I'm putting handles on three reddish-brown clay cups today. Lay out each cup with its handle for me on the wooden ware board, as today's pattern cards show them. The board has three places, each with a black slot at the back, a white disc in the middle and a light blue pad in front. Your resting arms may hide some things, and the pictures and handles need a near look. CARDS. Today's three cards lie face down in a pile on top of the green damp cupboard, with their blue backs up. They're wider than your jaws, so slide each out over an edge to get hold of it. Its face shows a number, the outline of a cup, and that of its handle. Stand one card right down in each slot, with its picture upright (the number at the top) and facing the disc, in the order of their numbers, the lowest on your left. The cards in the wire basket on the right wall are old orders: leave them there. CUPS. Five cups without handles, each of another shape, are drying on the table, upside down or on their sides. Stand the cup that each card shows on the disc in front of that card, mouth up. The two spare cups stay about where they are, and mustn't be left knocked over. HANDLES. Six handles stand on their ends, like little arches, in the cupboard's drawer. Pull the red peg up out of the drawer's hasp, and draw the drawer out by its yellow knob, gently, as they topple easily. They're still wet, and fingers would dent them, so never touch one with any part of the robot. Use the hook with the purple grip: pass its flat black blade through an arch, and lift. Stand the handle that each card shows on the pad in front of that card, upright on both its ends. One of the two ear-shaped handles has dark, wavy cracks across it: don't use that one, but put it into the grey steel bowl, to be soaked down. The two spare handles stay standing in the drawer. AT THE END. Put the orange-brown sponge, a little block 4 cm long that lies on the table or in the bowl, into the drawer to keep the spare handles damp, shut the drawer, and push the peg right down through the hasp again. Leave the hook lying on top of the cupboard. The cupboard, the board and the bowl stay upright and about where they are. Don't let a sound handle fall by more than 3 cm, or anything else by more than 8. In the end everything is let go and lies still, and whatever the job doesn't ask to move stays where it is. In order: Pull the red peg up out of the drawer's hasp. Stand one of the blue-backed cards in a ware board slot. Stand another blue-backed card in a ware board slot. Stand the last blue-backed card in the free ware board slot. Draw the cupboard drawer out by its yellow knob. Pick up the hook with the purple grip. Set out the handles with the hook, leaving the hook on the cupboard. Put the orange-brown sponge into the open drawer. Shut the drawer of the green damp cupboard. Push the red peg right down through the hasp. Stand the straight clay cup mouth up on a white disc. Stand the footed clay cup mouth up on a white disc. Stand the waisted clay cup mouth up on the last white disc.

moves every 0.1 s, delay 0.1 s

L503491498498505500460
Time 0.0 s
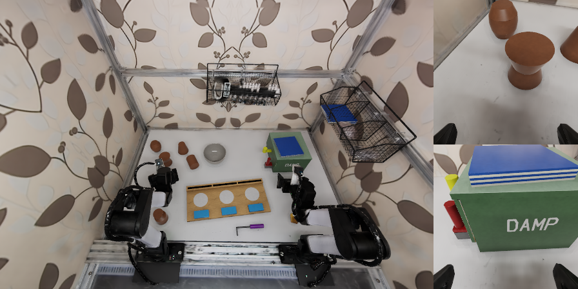C551 R594707363503534594600500497094 L429714372466550579593505536094

L506482496497511500460
L511462494499516500472
L515447493502520499491
L529460499501521499495
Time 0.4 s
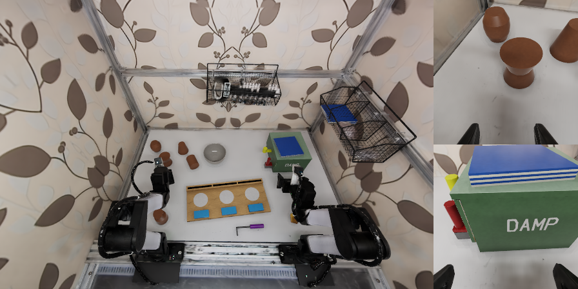C551 R594707363503534594600500497094 L430707370474551582596504528048

L540480504498520499500
L548500507495519500500
L540505505496515500500
L536495509501513500500
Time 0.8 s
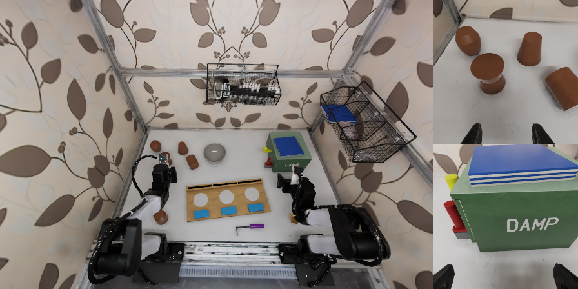C551 R594707363503534594600500497094 L442701370491551586600503509046

L537486513505513499500
L542480517508514499500
L535478517509512498500
L536478517509513498500
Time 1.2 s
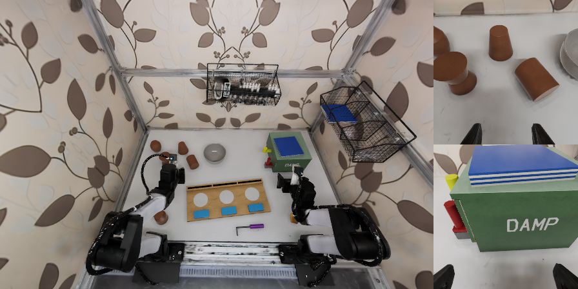C551 R594707363503534594600500497094 L454702371503552585600502495046

L540479516509515498500
L545480516509517498500
L549481515509520498500
L550480515509521497500
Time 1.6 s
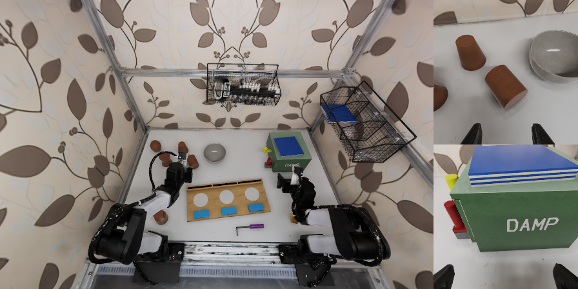C551 R594707363503534594600500497094 L465701373517550585598501480046

L544479514508519497500
L546479513508520497500
L548480513509521497500
L541482511508519497500
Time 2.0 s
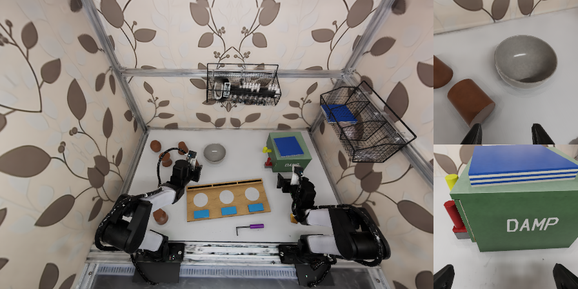C551 R594707363503534594600500497094 L478701375533548581593499462046

L543483510508520497500
L546482510508522497500
L541481510508519497500
L544482509508520497500
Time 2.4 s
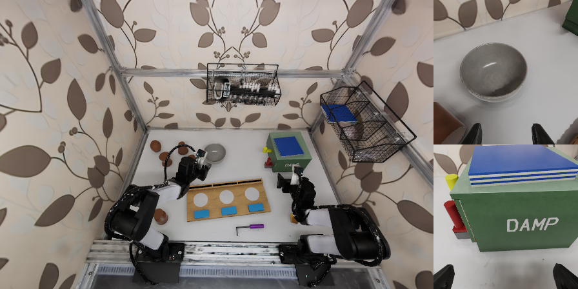C551 R594707363503534594600500497094 L490701377549547574584498446046

L546483508508522496500
L540484508507519497500
L541489505505521497500
L544492503503522498500
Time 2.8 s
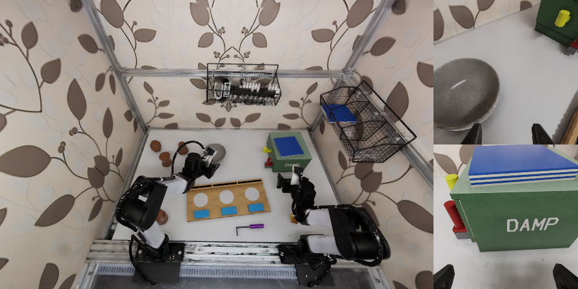C551 R594707363503534594600500497094 L502701379562544565573497432046

L538495502502519498500
L540496501502521498500
L542495500502522498500
L536494502503519498500
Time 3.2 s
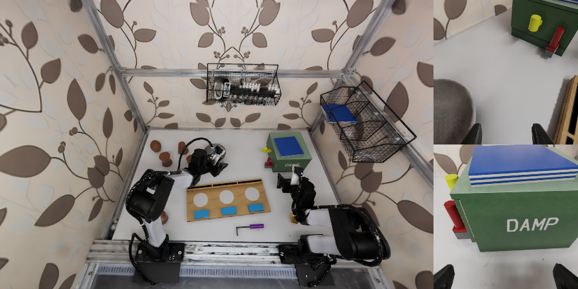C551 R594707363503534594600500497094 L513701380573543552559496420046

L540493501503521498500
L542494499503523498500
L536495500502519498500
L538496498502521498500
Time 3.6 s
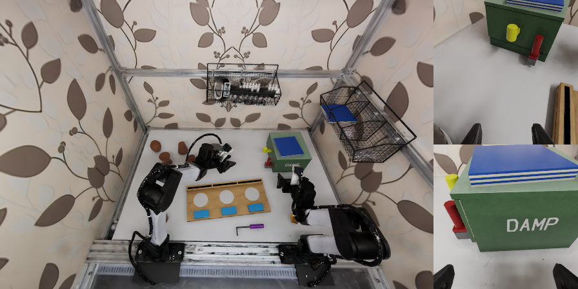C551 R594707363503534594600500497094 L525700382583541539544497410046

L540497497501523498500
L534497499501520498500
L536498497501520498500
L538498496501522498500
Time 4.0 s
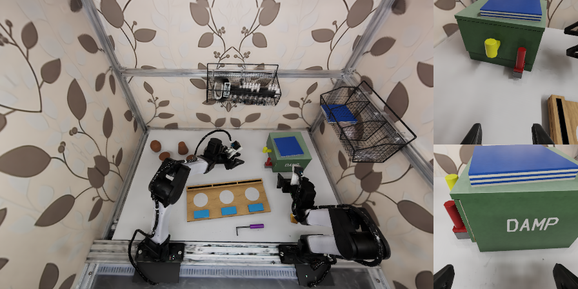C551 R594707363503534594600500497094 L536700383589539524527498404046

L533498498501519498500
L533501497501516498500
L530505496500513498500
L530506499500512498500
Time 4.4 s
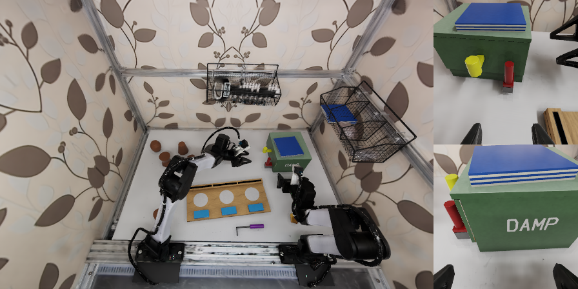C551 R594707363503534594600500497094 L547699385592537511512499401046

L527506499500510498500
L517502497500508499500
L513501499500505499500
L512501500501503499500
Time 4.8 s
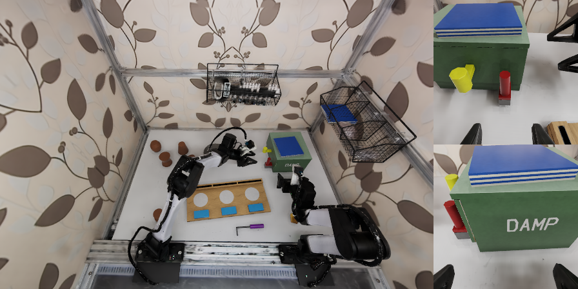C551 R594707363503534594600500497094 L554702385593536504505499400046

L512503502
L512504501501501499500
L512503503
L511501505
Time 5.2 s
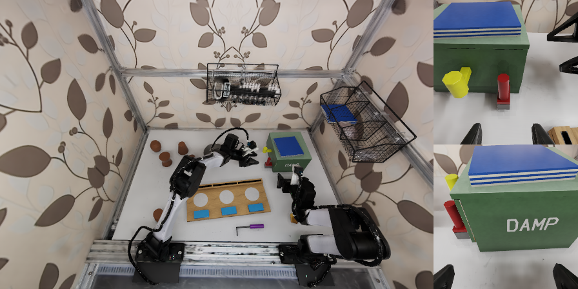C551 R594707363503534594600500497094 L557704385593536503504499400046

L511499507502499498500
L510499507502498497500
L508498506502499498500
L506497505
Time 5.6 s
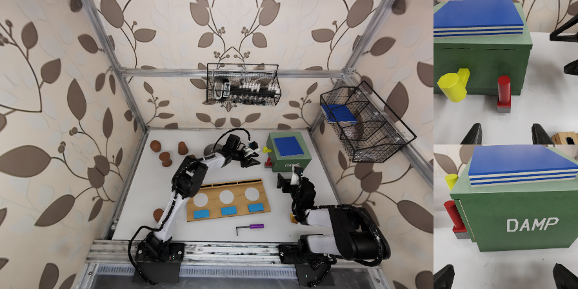C551 R594707363503534594600500497094 L559705385593536504504499400046

L504496505
L503495504
L503496504
L503496504
L503496504
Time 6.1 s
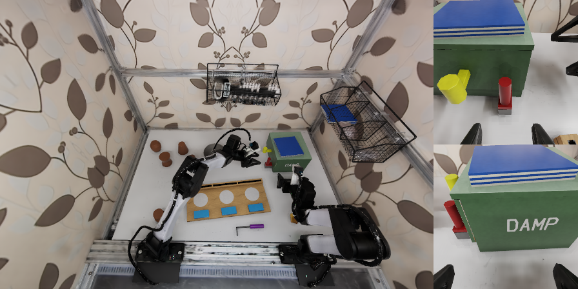C551 R594707363503534594600500497094 L560705386593535504504500400046

L502498502
hold
hold
hold
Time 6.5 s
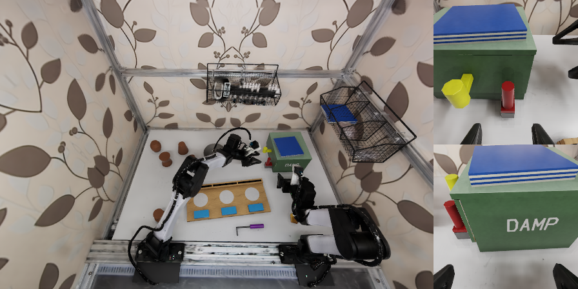C551 R594707363503534594600500497094 L561704387594534505504501400046

hold
L508505501499499500500
L515508502
L522512501
L522513499498499501500
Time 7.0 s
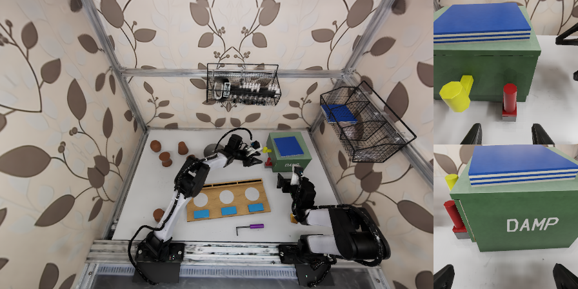C551 R594707363503534594600500497094 L563706387594534505505501400046

L519511499
L512506500
L509503502
L508500502
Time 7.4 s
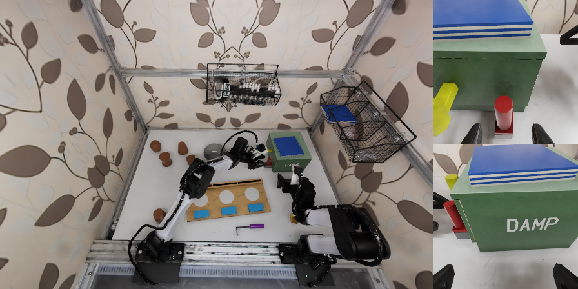C551 R594707363503534594600500497094 L570709386594535504505500400046

L509500503500500500500
L508502502
L507504500499501500500
L508505498
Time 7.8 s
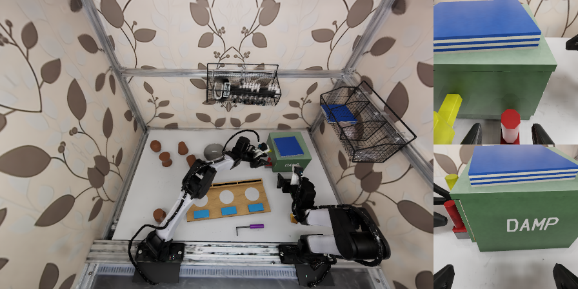C551 R594707363503534594600500497094 L573709388594533505505502400046

L507505498499501501500
L504503498
L501502498
L499502499
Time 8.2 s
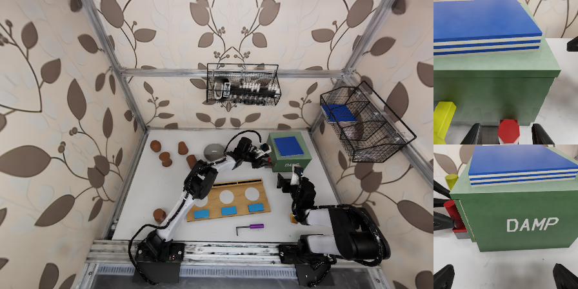C551 R594707363503534594600500497094 L575709387595532504504502400046

L499502499
L499502499
hold
hold
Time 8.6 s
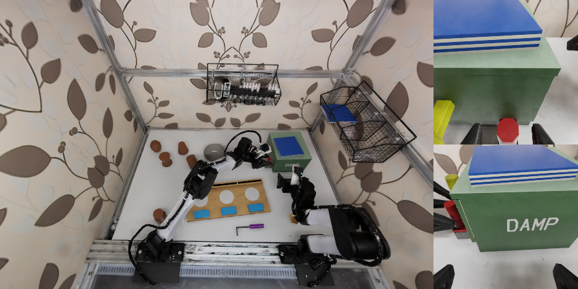C551 R594707363503534594600500497094 L575710387594533504504501400046

hold
hold
L500498500
L500497500
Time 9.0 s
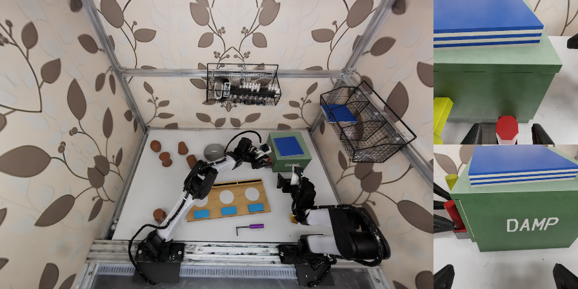C551 R594707363503534594600500497094 L575711387594534504504500400046

L500497500
L500498500
L500498500
L500498500
L500498500
L500498500
L500498500
L500498500
L500498500
L500498500
L500498500
hold
L500498500
L500498500
L500498500501500500495
L500498500501500500495
L500498500500500500490
L500498500500500499490
L500498500500500499490
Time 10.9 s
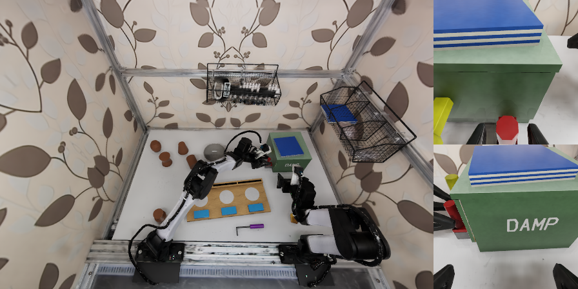C551 R594707363503534594600500497094 L575711387594534504504500400036

L500498500500500500490
L500499500500500500490
L500499500500499500490
L500499500500500500490
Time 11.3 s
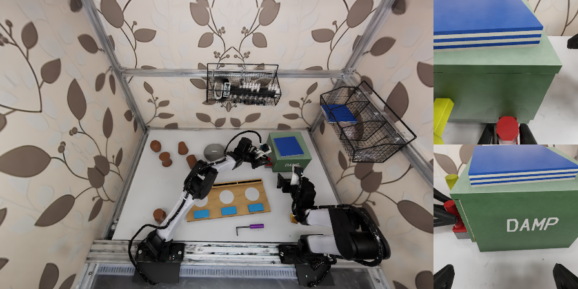C551 R594707363503534594600500497094 L575710387594534504504501400021

L500499500500500500490
L500499500500500500492
L500499500500500500495
L500499499500500500495
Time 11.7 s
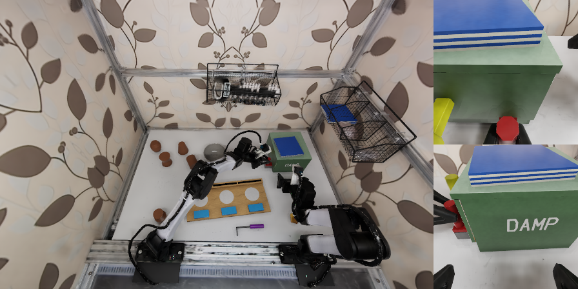C551 R594707363503534594600500497094 L575710387594534504504501400015

L500484500502500498505
L500468500504500496500
L501463500504500496500
L500461500505500495500
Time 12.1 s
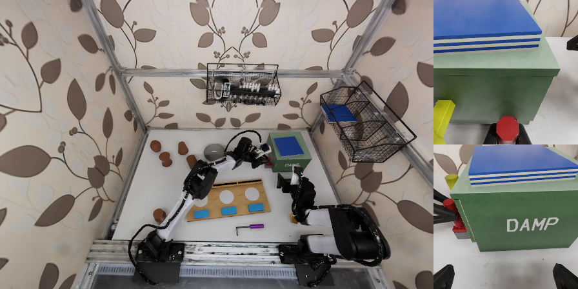C551 R594707363503534594600500497094 L575708387594533504504501400015

L500464501505500495500
L500465501505500495500
L500469501504500496500
L500473500504500497500
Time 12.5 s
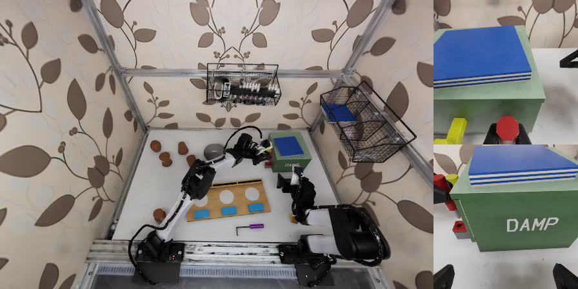C551 R594707363503534594600500497094 L575700387595530506504505400015

L499474500504500497500
L499473499503500497500
L485481498501501500500
L471491498498503503500
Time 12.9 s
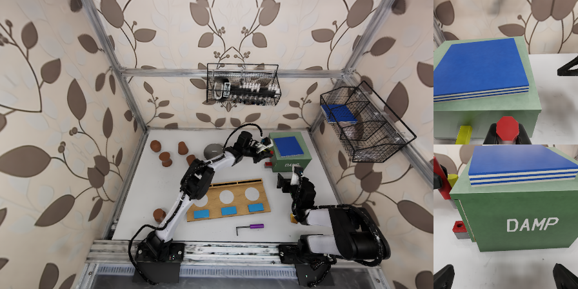C551 R594707363503534594600500497094 L575694387596528506504507400015

L461493494496503506500
L453491495495502508500
L453489494494502508500
L454492492496501511500
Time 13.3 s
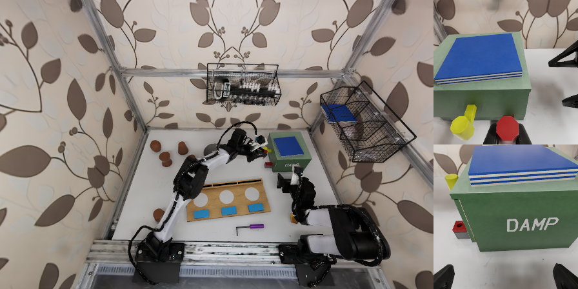C551 R594707363503534594600500497094 L564691386594533505504505400016

L454500491498501515500
L453510490498500518500
L451515490498499520500
L448518490497499521500
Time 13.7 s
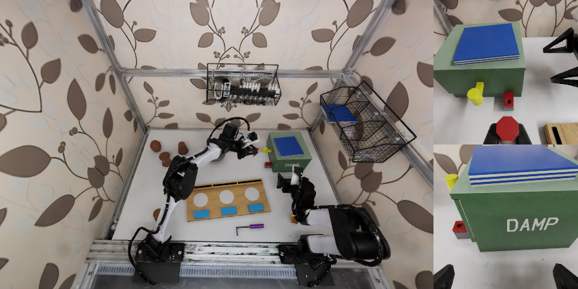C551 R594707363503534594600500497094 L552687385590543506504506400016

L446518489497499522500
L458515490497500517500
L457516489497500517500
L455516487497500518500
